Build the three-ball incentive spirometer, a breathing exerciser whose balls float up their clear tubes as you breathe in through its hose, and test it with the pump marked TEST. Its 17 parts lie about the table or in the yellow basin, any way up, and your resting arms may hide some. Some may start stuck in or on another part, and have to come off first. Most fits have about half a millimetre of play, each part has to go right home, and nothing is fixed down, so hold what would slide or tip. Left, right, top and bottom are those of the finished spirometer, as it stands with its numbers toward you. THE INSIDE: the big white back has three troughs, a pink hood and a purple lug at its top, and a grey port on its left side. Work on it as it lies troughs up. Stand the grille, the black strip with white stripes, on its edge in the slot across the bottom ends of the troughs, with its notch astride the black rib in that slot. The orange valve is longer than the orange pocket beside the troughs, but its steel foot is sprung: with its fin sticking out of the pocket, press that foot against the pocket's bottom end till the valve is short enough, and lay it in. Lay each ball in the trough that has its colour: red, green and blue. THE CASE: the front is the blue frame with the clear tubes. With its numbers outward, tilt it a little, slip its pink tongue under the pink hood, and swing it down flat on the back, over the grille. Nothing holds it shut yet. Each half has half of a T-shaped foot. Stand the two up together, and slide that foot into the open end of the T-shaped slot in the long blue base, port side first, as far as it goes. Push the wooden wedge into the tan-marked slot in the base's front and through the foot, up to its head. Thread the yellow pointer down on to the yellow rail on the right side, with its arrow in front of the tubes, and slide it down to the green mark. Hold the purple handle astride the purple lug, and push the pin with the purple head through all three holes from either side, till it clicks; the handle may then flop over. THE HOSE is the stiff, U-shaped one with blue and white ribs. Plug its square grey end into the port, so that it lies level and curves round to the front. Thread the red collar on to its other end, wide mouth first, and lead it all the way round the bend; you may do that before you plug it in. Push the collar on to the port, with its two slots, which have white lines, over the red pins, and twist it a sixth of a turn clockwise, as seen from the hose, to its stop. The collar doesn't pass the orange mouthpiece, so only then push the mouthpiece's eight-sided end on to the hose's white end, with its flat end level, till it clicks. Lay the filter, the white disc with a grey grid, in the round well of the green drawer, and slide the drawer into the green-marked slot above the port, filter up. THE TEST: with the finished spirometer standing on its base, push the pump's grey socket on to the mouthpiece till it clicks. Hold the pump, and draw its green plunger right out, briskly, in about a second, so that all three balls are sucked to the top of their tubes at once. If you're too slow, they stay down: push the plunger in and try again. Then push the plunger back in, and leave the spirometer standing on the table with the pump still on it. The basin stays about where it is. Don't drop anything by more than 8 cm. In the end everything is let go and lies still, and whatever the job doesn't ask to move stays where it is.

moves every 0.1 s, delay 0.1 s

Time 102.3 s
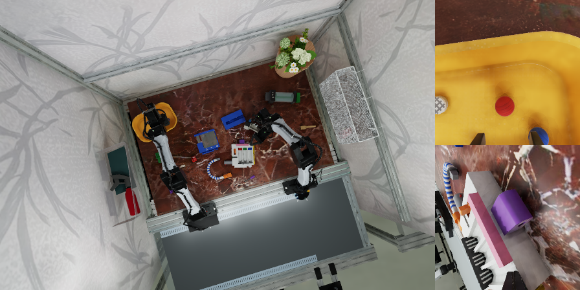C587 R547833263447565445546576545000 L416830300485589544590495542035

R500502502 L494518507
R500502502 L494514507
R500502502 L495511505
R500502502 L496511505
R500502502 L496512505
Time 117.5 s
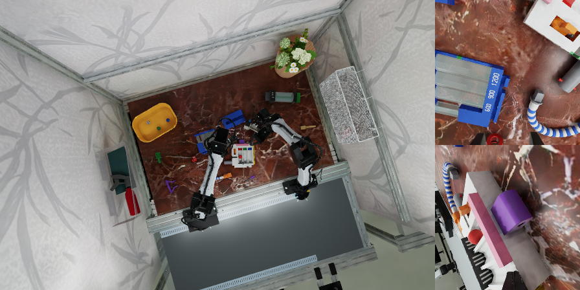C587 R547833263447565445546576545000 L498813258503600500561498421035

R500502502 L460475515507481499500
R500502502 L465475514507483499500
R500502502 L462477515507482499500
R500502502 L461478515507481499500
R500502502 L466480514506483499500
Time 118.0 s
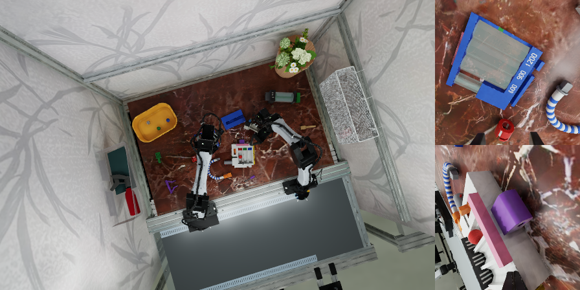C587 R547833263447565445546576545000 L485810262504600504577500436035

R500502502 L462482515506482499500
R500502502 L460485516505481499500
R500502502 L465489513504483500500
R500502502 L462494514503482500500
R500502502 L460499514502481500500
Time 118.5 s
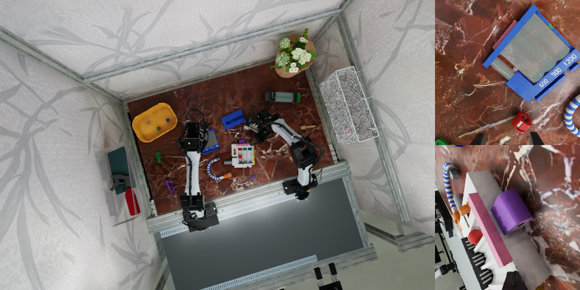C587 R547833263447565445546576545000 L471806266504599511589502455035

R500502502 L464499514502483500500
R500502502 L460499515503481500500
R500502502 L458499516504480500500
R500502502 L463498515504483500500
R500502502 L460501515504482500500
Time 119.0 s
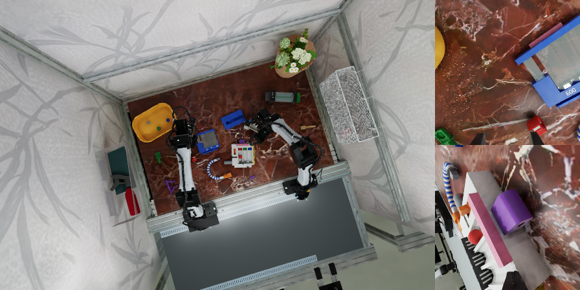C587 R547833263447565445546576545000 L458807270503599513597501476035

R500502502 L458502516504480500500
R500502502 L463501516504483500500
R500502502 L459503517504481500500
R500502502 L457504517504480500500
R500502502 L461504516504482501500
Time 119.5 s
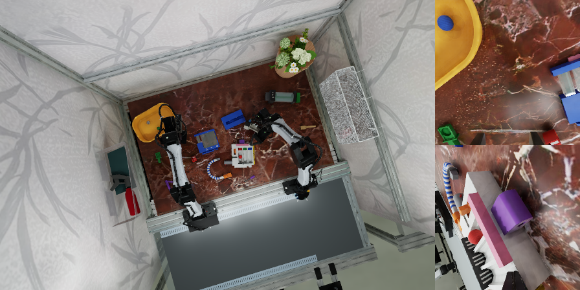C587 R547833263447565445546576545000 L445810274501599515600499498035

R500502502 L458506514504481501500
R500502502 L457508514504480501500
R500502502 L459506515504482501500
R500502502 L456509515504481501500
R500502502 L456510514503481501500
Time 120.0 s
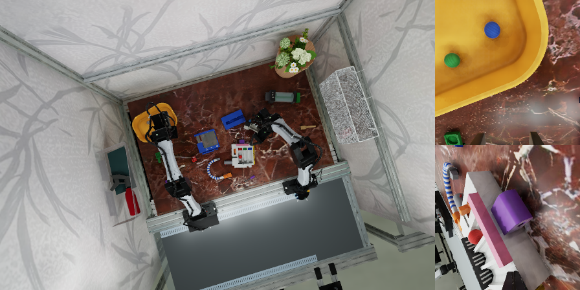C587 R547833263447565445546576545000 L433814278499598517598498520035

R500502502 L459510512503482501500
R500502502 L463511509502484501500
R500502502 L469511505501486501500
R500502502 L474509504501488502500
R500502502 L477507503501490502500
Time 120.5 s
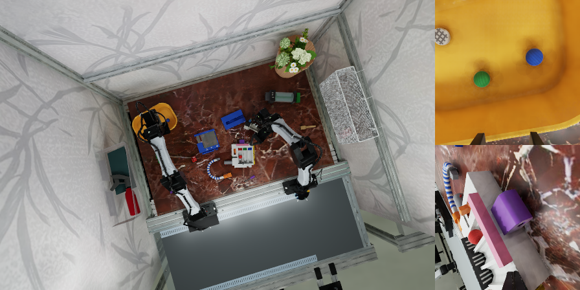C587 R547833263447565445546576545000 L422820283497598520593496538035

R500502502 L479505502501492502500
R500502502 L478504503502493503500
R500502502 L479503501501493503500
R500502502 L479504502501493503500
R500502502 L479504503501494503500
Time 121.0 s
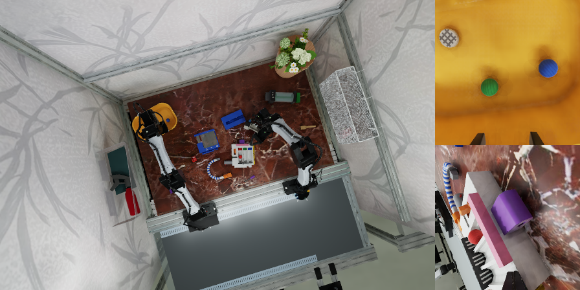C587 R547833263447565445546576545000 L419823284496598520590495544035

R500502502 L480504501501494503500
R500502502 L483502499500495502500
R500502502 L485500498500496503500
R500502502 L486499498500497503500
R500502502 L488499497500498503500
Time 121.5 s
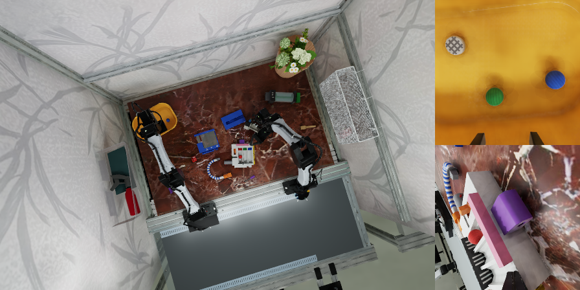C587 R547833263447565445546576545000 L417824285496598521588494547035

R500502502 L488500497500498503500
R500502502 L488500497500498503500
R500502502 L488500498500498503500
R500502502 L491499499
R500502502 L495500500
R500502502 L499500501
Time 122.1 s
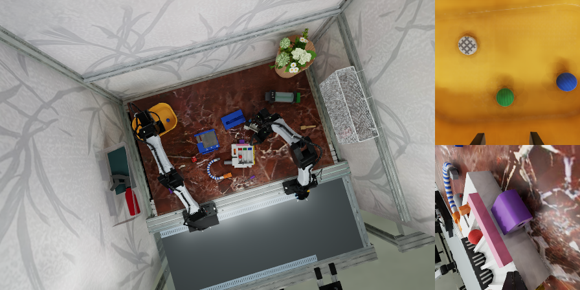C587 R547833263447565445546576545000 L414824284493598520587496549035

R500502502 L500500502
R500502502
R500502502
R500502502
R500502502
R500502502
R500502502 L500510502
R500502502 L498518504
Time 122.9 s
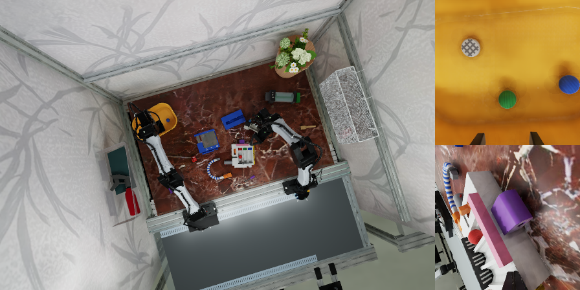C587 R547833263447565445546576545000 L413824284492598521587496549035

R500502502 L498522504
R500502502 L498523504
R500502502 L498523504
R500502502 L498521504
R500502502 L498519503
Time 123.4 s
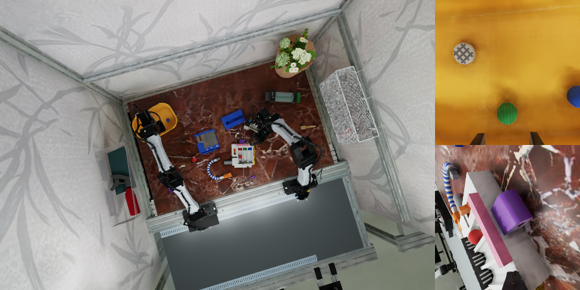C587 R547833263447565445546576545000 L413830286492597521587496549035

R500502502 L499515502
R500502502 L499514501
R500502502 L499514501
R500502502 L499516501
R500502502 L499517500
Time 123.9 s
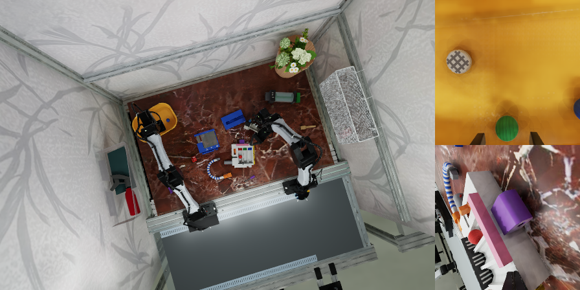C587 R547833263447565445546576545000 L412834287492597522587496549035

R500502502 L500514499
R500502502 L500510499
R500502502 L500507499
R500502502 L500506499
R500502502 L500506499
R500502502 L500506499
R500502502 L500505499
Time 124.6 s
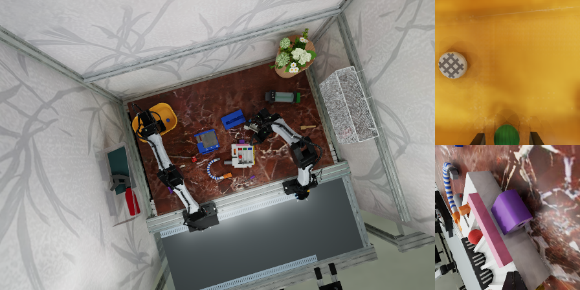C587 R547833263447565445546576545000 L412836287492597521587496549035

R500502502 L500504499
R500502502 L500503499
R500502502
R500502502
R500502502
R500502502
R500502502
R500502502 L500500499500500499480
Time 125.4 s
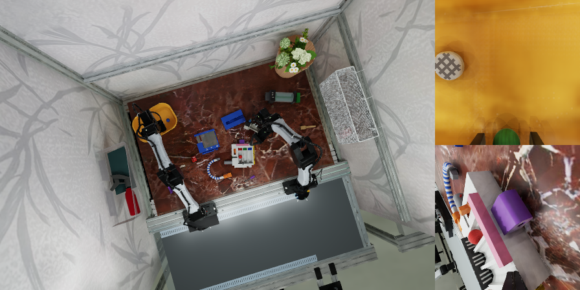C587 R547833263447565445546576545000 L412838287492598521587496549035

R500502502 L500499499500500499480
R500502502 L500499499500500499489
R500502502 L500499500500500500495
R500502502 L501500500500501500495
R500502502 L501499500500501500495
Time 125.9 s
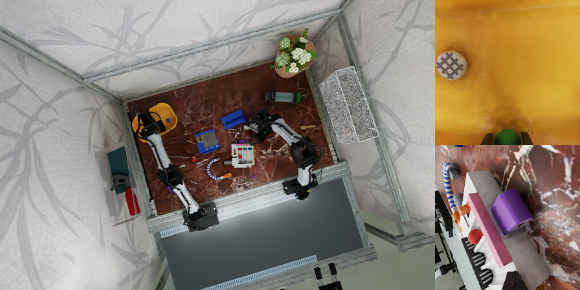C587 R547833263447565445546576545000 L411838287492598521587496549020

R500502502 L501500500500501500505
R500502502
R500502502
R500502502
R500502502
R500502502
R500502502
R500502502
R500502502
R500502502
R500502502
R500502502
R500502502
R500502502 L503481497
R500502502 L504463493
R500502502 L504444493505500502500
R500502502 L503426496510500505500
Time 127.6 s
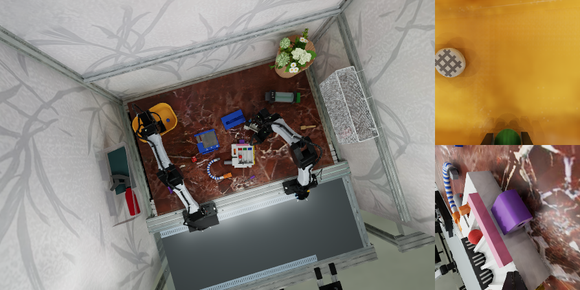C587 R547833263447565445546576545000 L412837285494598519587496549020

R500502502 L515420498513506506500
R500502502 L527424499513513506500
R500502502 L538444497510518505500
R500502502 L544463498507521503500
R500502502 L539475501506519503500
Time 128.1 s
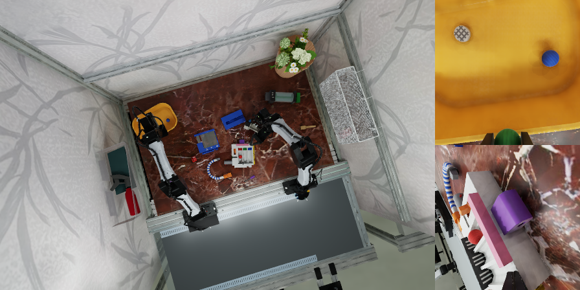C587 R547833263447565445546576545000 L421818279494597525592496539020

R500502502 L537477500506519503500
R500502502 L536474498507519503500
R500502502 L532470499507517503500
R500502502 L535468501508518503500
R500502502 L538471500508519503500
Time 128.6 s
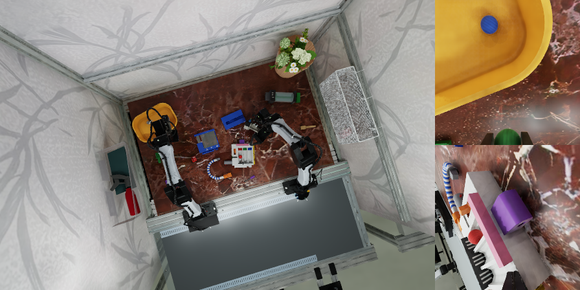C587 R547833263447565445546576545000 L436818275501597524599495516020

R500502502 L534476498506517502500
R500502502 L537477497506518502500
R500502502 L538477498507519502500
R500502502 L535478496506517501500
R500502502 L537478497506518501500
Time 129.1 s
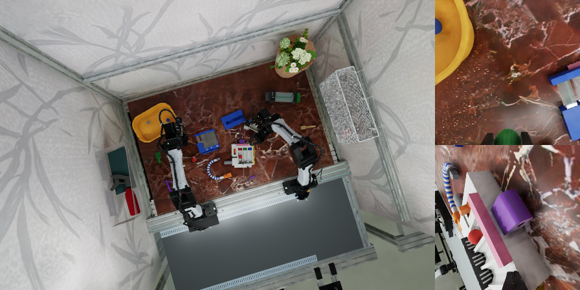C587 R547833263447565445546576545000 L450816272506597524600495494020

R500502502 L539478497506519501500
R500502502 L535481496506517501500
R500502502 L539481495506518500500
R500502502 L540482495506518500500
R500502502 L535482496506517500500
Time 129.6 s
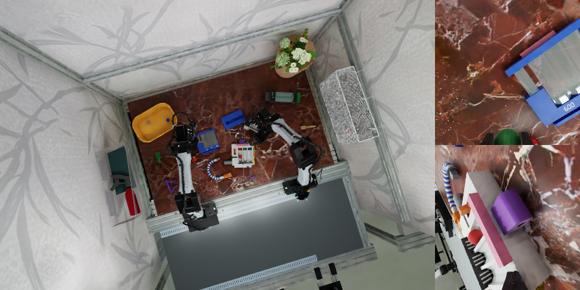C587 R547833263447565445546576545000 L464816268511597522596495472020

R500502502 L538483495506518500500
R500502502 L540484494506518500500
R500502502 L536484495506516500500
R500502502 L539485495506518499500
R500502502 L540486495506518499500
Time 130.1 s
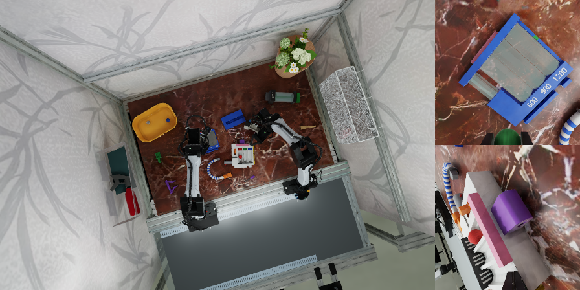C587 R547833263447565445546576545000 L478816264516597518587495451020

R500502502 L536486495505516499500
R500502502 L540487494505517499500
R500502502 L541488494505518499500
R500502502 L536488494505516499500
R500502502 L539489493505517498500
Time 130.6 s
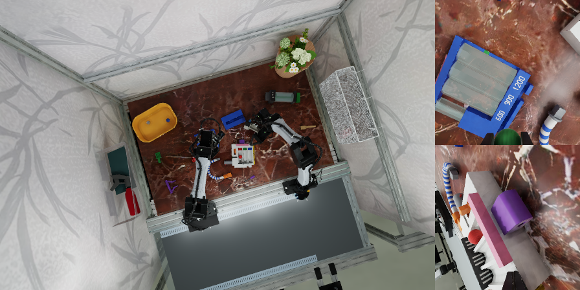C587 R547833263447565445546576545000 L493818260519597514574495432020

R500502502 L540490493505518498500
R500502502 L537490494505516498500
R500502502 L540491493504517498500
R500502502 L541494493504518497500
R500502502 L538495493503516498500
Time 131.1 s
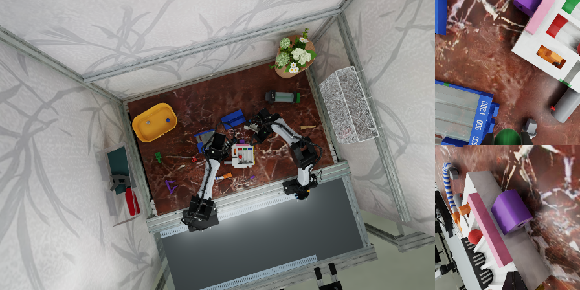C587 R547833263447565445546576545000 L507820256522597510557495418020

R500502502 L540499492502517498500
R500502502 L541503492501518498500
R500502502 L538505493501516498500
R500502502 L541505494501517498500
R500502502 L541503496502517497500
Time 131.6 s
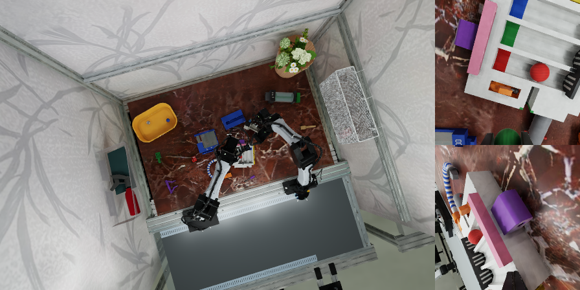C587 R547833263447565445546576545000 L521823251523597504537495407020

R500502502 L541502497502516497500
R500502502 L530497501503511497500
R500502502 L526496502503509497500
R500502502 L524496503503508497500
R500502502 L524497503502508497500
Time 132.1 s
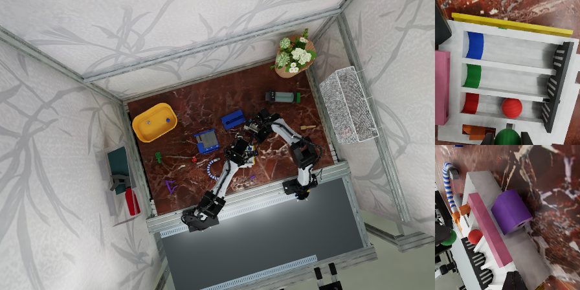C587 R547833263447565445546576545000 L531827248524597499521494402020

R500502502 L524498502502508497500
R500502502 L521497503502507497500
R500502502 L519495504502506497500
R500502502 L519494504502505497500
R500502502 L519494504502505497500
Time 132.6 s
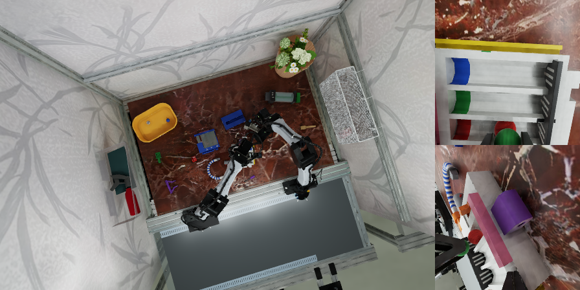C587 R547833263447565445546576545000 L536830247523597497513494401020

R500502502 L519495503501505497500
R500502502 L517494503501504497500
R500502502 L514493504501503497500
R500502502 L511492504501502497500
R500502502 L510491504502501497500
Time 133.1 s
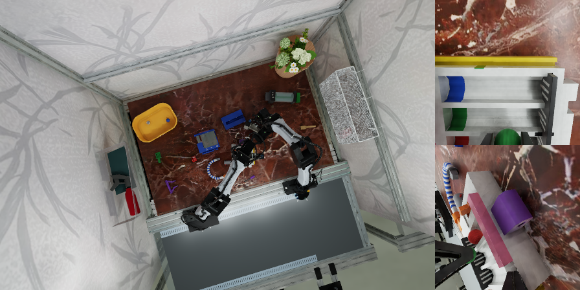C587 R547833263447565445546576545000 L539831247523597496509494401020

R500502502 L510492505502501497500
R500502502 L510492504501501497500
R500502502 L509492504501501497500
R500502502 L506495502
R500502502 L502499499
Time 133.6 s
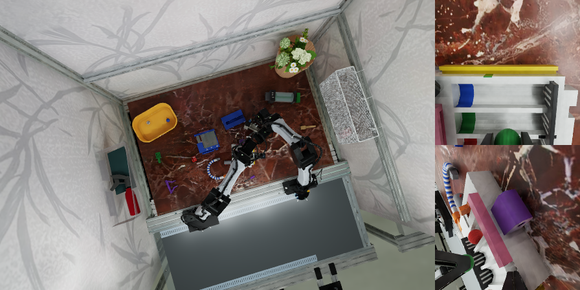C587 R547833263447565445546576545000 L541829248526597498508496400020

R500502502
R500502502
R500502502
R500502502
R500502502
R500502502 L499506499
R500502502 L499510499
R500502502 L499513499
R500502502 L498511498
